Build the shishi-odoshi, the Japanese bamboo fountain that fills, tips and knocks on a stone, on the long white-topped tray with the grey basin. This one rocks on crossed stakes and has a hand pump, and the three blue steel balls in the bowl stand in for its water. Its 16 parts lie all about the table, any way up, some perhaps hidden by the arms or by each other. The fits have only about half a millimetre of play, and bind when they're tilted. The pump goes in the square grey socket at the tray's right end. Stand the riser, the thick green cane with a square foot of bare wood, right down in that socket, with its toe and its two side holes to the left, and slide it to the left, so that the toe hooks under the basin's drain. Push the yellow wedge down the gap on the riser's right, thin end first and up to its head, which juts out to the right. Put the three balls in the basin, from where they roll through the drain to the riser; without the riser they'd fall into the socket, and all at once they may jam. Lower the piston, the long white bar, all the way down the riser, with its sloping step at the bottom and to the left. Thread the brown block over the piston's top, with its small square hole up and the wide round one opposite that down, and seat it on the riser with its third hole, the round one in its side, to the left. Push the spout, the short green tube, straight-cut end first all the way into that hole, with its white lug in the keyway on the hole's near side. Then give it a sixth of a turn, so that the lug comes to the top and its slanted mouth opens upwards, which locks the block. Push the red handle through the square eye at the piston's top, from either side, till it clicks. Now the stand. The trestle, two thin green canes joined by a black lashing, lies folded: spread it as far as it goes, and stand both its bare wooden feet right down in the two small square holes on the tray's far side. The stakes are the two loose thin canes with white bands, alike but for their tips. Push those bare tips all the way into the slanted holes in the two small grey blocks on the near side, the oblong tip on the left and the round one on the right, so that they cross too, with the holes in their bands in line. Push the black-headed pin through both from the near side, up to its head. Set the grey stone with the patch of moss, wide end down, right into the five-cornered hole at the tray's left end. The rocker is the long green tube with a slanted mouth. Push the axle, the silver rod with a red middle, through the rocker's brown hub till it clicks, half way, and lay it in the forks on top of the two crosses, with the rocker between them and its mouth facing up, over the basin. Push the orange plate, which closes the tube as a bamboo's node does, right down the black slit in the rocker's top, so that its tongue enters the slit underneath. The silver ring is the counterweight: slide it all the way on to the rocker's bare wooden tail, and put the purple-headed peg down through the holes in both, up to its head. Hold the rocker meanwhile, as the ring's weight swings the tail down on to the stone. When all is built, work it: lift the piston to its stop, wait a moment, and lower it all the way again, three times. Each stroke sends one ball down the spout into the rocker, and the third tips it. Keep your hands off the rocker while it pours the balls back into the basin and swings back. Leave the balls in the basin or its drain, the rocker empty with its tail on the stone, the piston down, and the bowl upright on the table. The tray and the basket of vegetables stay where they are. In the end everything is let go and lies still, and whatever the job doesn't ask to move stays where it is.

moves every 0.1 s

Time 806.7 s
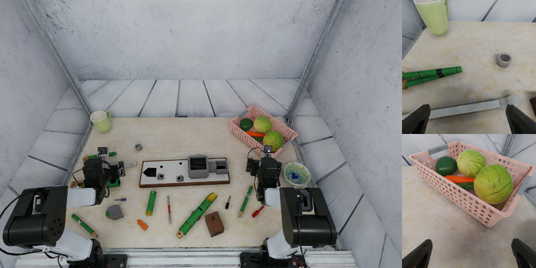C550 R569700380516540590599496484093 L397702379491550586600501509093

L499499498497501503467
L498499496494503507467
L497496494489505512483
L495491495487507515500
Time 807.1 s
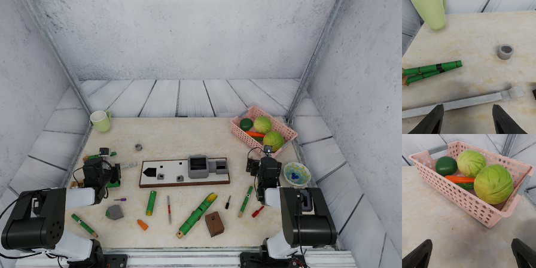C550 R569700380516540590599496484093 L397703378491556582600508506061

L494489494485508518500
L494494491482510519500
L493500486479511519500
L494500485478511519500
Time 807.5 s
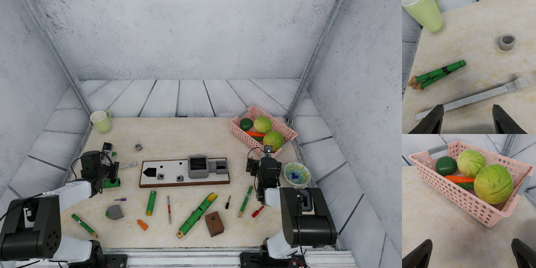C550 R569700380516540590599496484093 L396700377488566574597525494061

L493499484479512518500
L493497484479513518500
L493497483479514517500
L493496484479514516500
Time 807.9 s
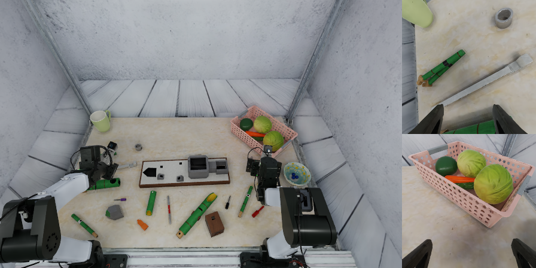C550 R569700380516540590599496484093 L395699375485576563590538476061

L493496483479514515500
L492497483478515515500
L492499482477516514500
L492502482476516514500
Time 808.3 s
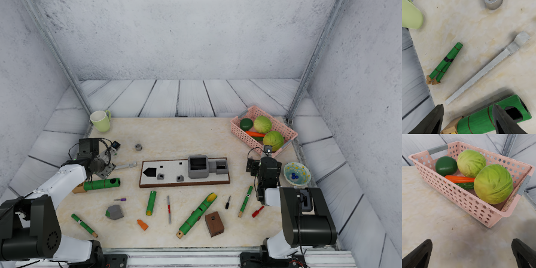C550 R569700380516540590599496484093 L394696372481584552578544457061

L493503481476516513500
L493502480476517512500
L493501480476517511500
L493500480476518510500
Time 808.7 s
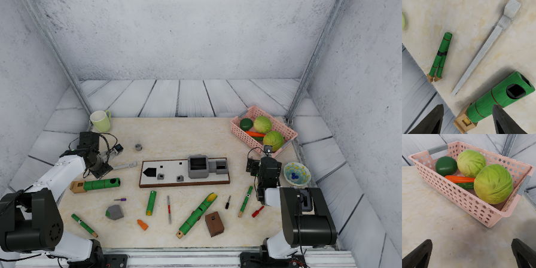C550 R569700380516540590599496484093 L392695370478590538564543436061

L493500480475518509500
L493500480475518509500
L494504479475519508500
L494508478475519507500
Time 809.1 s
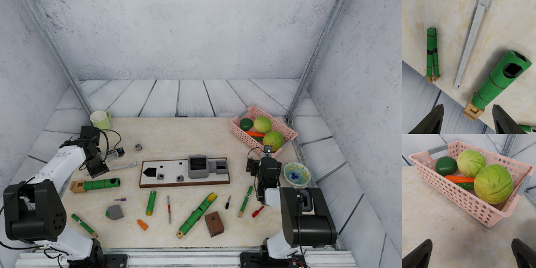C550 R569700380516540590599496484093 L391695367475594524548533419061

L494517477475519506500
L494522479475519505500
L495518483481514503500
L496516486484512502500
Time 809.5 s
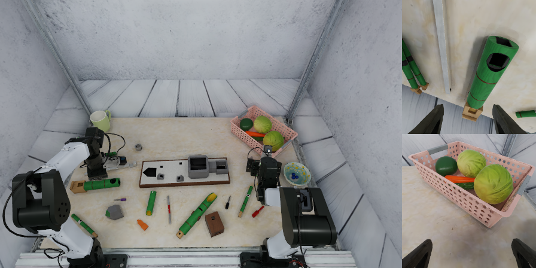C550 R569700380516540590599496484093 L390702363473596510532518407061

L496512488487511502500
L496513489487510502500
L496513489488509501500
L497509490490506500500
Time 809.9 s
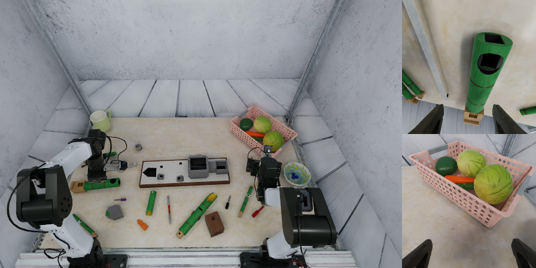C550 R569700380516540590599496484093 L390706362472596505523511403061

L497508490491505500500
L498508490491505500500
L498510489490505500500
L498511489490505500500
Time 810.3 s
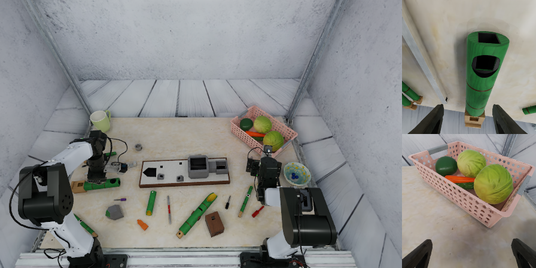C550 R569700380516540590599496484093 L389708362472596502518507402061

L498509489490504500500
L498506490492503500500
L498503490493501500500
L499501491494500500500
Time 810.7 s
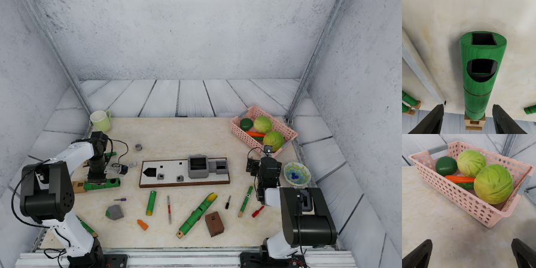C550 R569700380516540590599496484093 L389709361471596500515504401061

L499501491495500500500
L499501491495500499500
L499501492495500499500
L500501494496500499500
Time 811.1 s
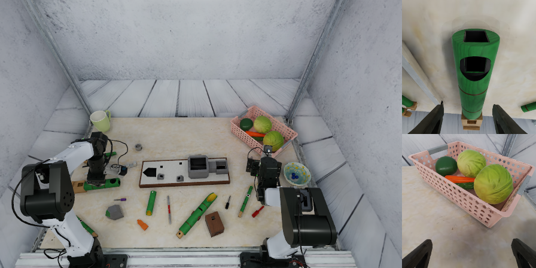C550 R569700380516540590599496484093 L389710360471596497515501401061

L500500497
hold
hold
hold
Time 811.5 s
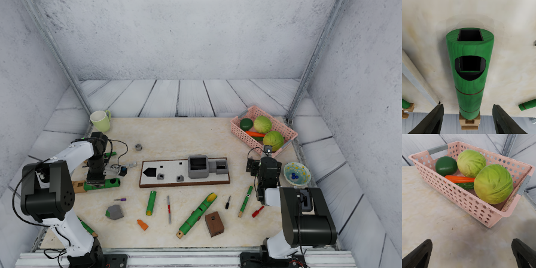C550 R569700380516540590599496484093 L388710359471596495515499401061

hold
L499508501
L499515501501499499500
L499516501
L499519499
L499518499
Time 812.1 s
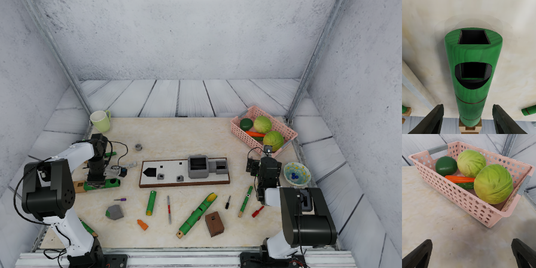C550 R569700380516540590599496484093 L388713359472596494516499401061

L500517499
L500516499
L500515500
L500512499
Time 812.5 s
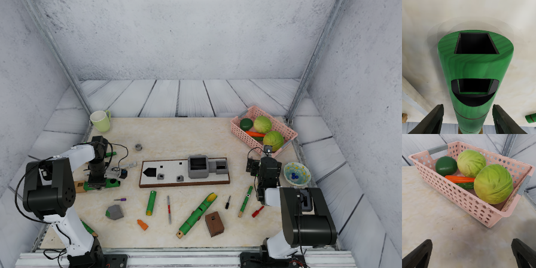C550 R569700380516540590599496484093 L387716359471596495516499401061

L500512499
L500513498
L500513498
L501511498
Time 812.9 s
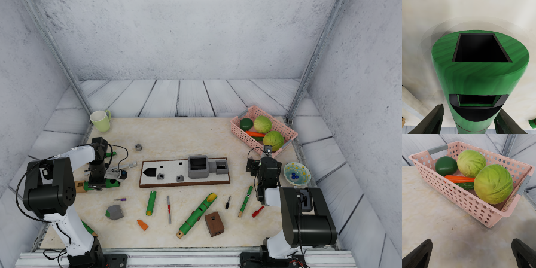C550 R569700380516540590599496484093 L386718359471596495516499401061

L501508498
L502506498
L502506497
L502506497
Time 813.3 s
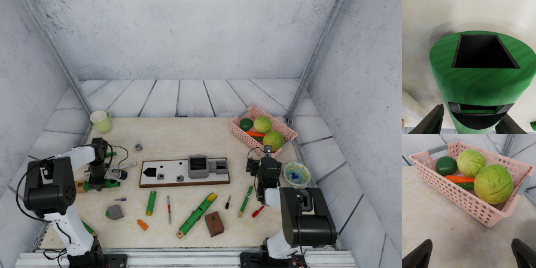C550 R569700380516540590599496484093 L386719359471596495516500401061

L502505497
L502502500
hold
hold
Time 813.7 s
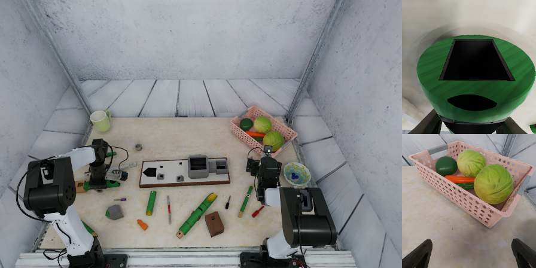C550 R569700380516540590599496484093 L387720359472596495516500401061

hold
hold
L500500500499500500460
L500500500499500500460
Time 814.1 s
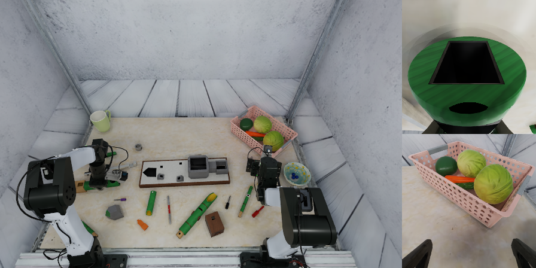C550 R569700380516540590599496484093 L387720359472596495516499401041

L500500500500500500460
L500500500500500500462
L500500500500500500461
L500500500500500500461
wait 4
R494499496499497503500 L501491501
R488498492497494506500 L502482501
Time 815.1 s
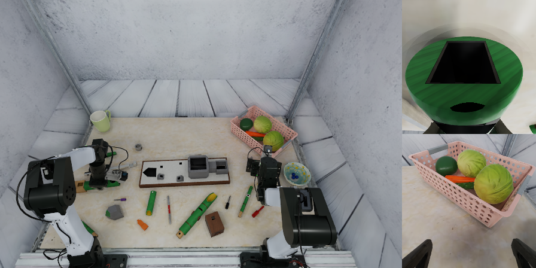C550 R568700380515541590599496485093 L387720358473596495516499401040

R480496486495490511500 L512471502504500498490
R474496481494487515500 L520461504508500496490
R479502484493489512500 L518464504508499497490
R479508483491490512500 L526464507511499495490
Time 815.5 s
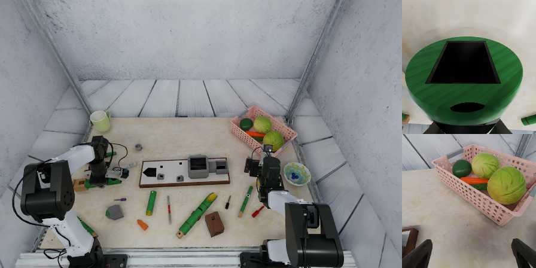C550 R563696377502543590600506495093 L391714359476597498515501401040

R478511482490490513500 L533468508513499494490
R477507481490489514500 L539468508514499492490
R477502481491489515500 L543468508516499490490
R477503481491489515500 L543470506515498488490
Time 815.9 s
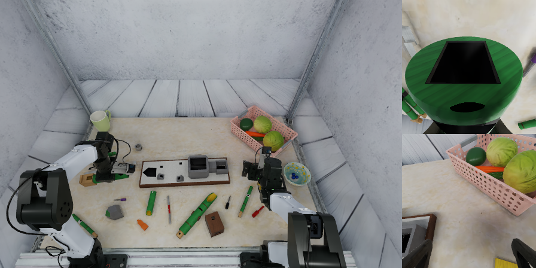C550 R557696372488549587598517504093 L402706361484598509514512402040

R476502482491489515500 L544473505514497487490
R481501486493492512500 L533479506512497490490
R481501487493492512500 L534478508512498489490
R480500487493492513500 L536476508512498488490
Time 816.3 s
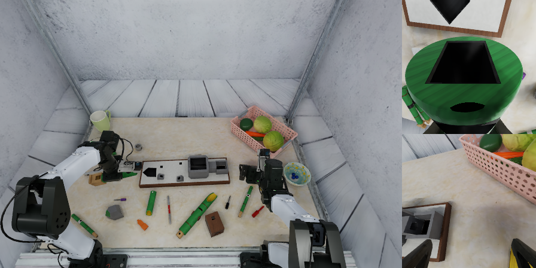C550 R552697368478552582596527509093 L412702361493599515516516403040

R478500486493491514500 L544472510514499486490
R483498490495493511500 L535474510513499488490
R483499489495493512500 L536473510513498487490
R482501488494492513500 L537473511512498486490
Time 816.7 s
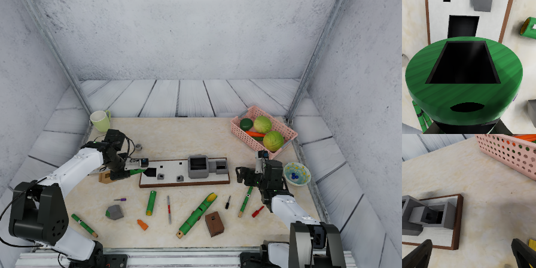C550 R547699365465554577591538514093 L423698363504597523518522404040

R479502486493491514500 L544470511513499484490
R482502488494493511500 L537473511512500486490
R482504487494492512500 L538469512512499485490
R480507485493492513500 L540467514512499484490
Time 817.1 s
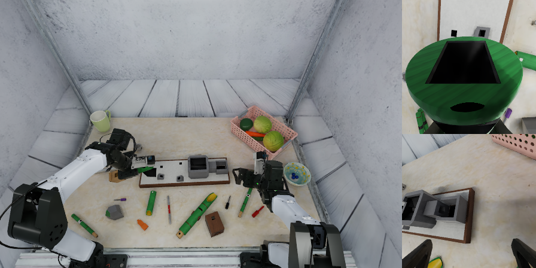C550 R543699362457553573587546518093 L432695363514596526520523405040

R478510482491491514500 L547463515513500481490
R483510485492493512500 L539464515513500484490
R482510485492492512500 L540460517513500483490
R481509485492492512500 L543457518513500481490
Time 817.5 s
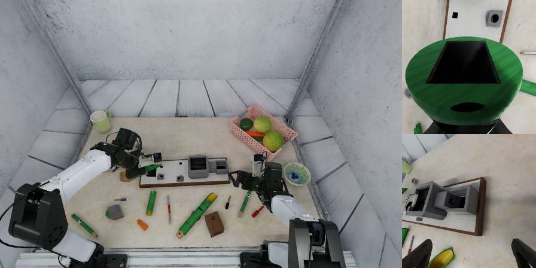C550 R538701359446552566579557520093 L444692364526592529523523405040

R480510483492491513500 L550454518513501479490
R484507487494492511500 L541459516512501482490
R485505488495493510500 L542459516511501481490
R485503489495493510500 L544459516510502480490
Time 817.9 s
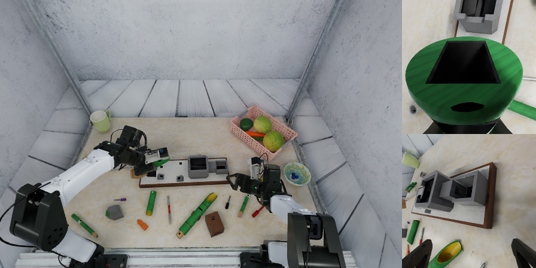C550 R534703356437551559573565521093 L454686366538587532525524406040

R485503488495493510500 L551456517510503478490
R487503490495494508500 L543461516509502482490
R491502492497496506500 L544463515508503482490
R494501494498497504500 L545462514507503481490
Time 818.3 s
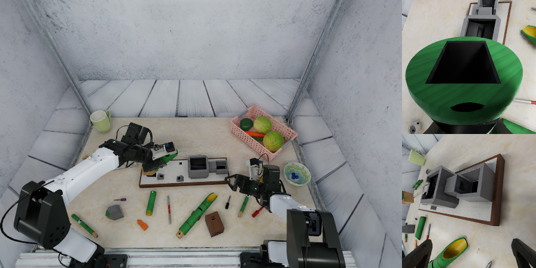C550 R532704354433549556569569522093 L465681368549581532526522406040

R495501495498498503500 L552459515507504478490
R495502495498498503500 L543461513507503481490
R496502495498498503500 L544459513507504481490
R496502495498498502500 L546457513507504480490
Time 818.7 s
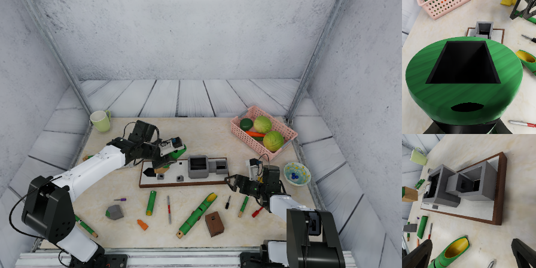C550 R531704354432548555567571522093 L475677370560574530526518405040

R498501497 L552454514506505478490
R499500498 L543458511507505481490
L544457510506505480490
L546456510505506480490
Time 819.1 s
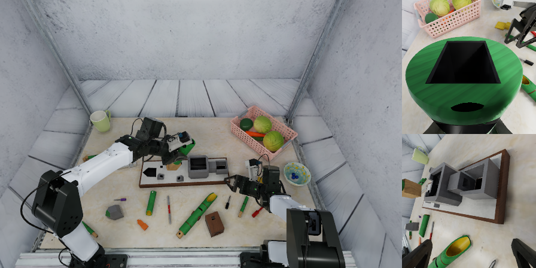C550 R531704353431547554566572522093 L486673372570566527525513404040

L554454511505507478490
L543458508506506481490
L543462507505507480490
L546464507504507480490
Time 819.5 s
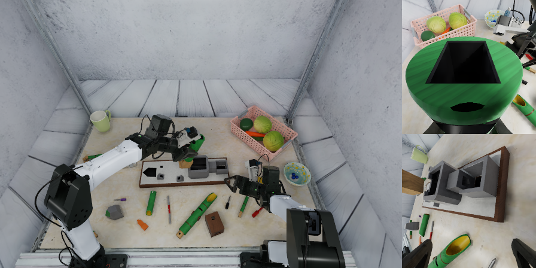C550 R531704353431548553566572521093 L497670374578558522522507403040

L554465509504509478490
L558468507504510477490
R500499502 L557470506503511477490
R500499502 L554469506503511477490
